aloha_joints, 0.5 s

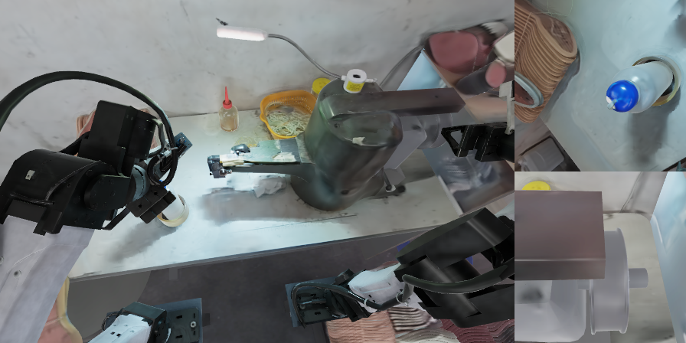R joints -65 91 95 -60 -47 -48, 268 -502 305, 83 -3 -56, -3 -100 1, 92. L joints -22 69 81 -76 -20 36, 257 178 269, 52 16 -84, -65 -56 -51, 92. Camera 3 -3 699, 49 -9 -87, -14 -99 3
[-0.389, 1.204, 1.420, -1.331, -0.341, 0.620, 1.00, -1.139, 1.588, 1.662, -1.054, -0.827, -0.835, 1.00]

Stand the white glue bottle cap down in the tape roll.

[-0.617, 1.175, 1.258, -1.261, -0.606, 0.833, 1.00, -1.139, 1.588, 1.662, -1.054, -0.827, -0.835, 1.00]
